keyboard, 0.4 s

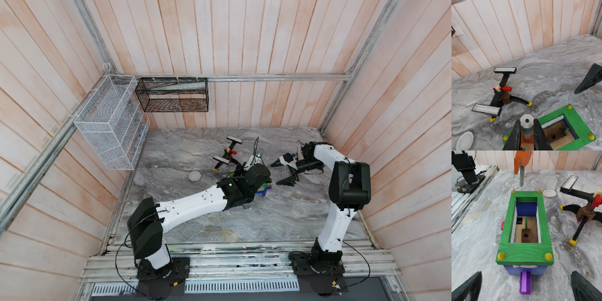R 225 742 462, -91 41 -9, -9 0 100, 92. L 93 629 440, 17 39 90, 94 20 -26, 13. Camera 880, 0 78 63, 100 0 0

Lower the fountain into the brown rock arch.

L> d12 f11 w4 i1 l4 x13
